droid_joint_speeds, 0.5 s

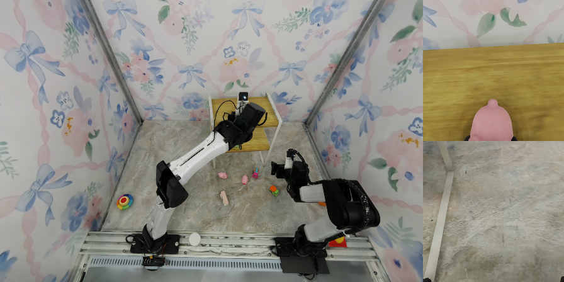R joints 0 90 20 43 -2 1, 377 -298 62, 89 4 -45, 3 -100 -3, 93. L joints -51 119 129 -39 -45 -22, 442 -42 353, 93 -2 -36, -2 -100 0, 26. Camera -127 61 869, 63 2 -78, 2 -100 -1

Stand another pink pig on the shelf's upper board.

[0.00, 0.00, 0.00, 0.00, 0.00, 0.00, 0.00, -0.01, -0.01, -0.01, 0.01, -0.02, -0.01, 0.39]
